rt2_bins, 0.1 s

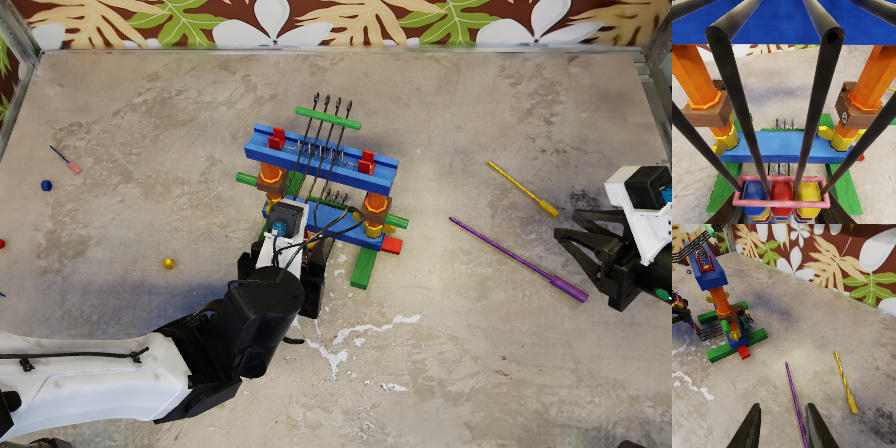R 277 -266 185, 69 60 -41, 65 -76 -1, 31. L 298 47 104, 88 -28 -38, -30 -95 1, 43. Camera -6 -5 720, 48 1 -88, 1 -100 -1

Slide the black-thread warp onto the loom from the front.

0 128 128 128 128 128 128 169 130 128 129 128 128 128 255
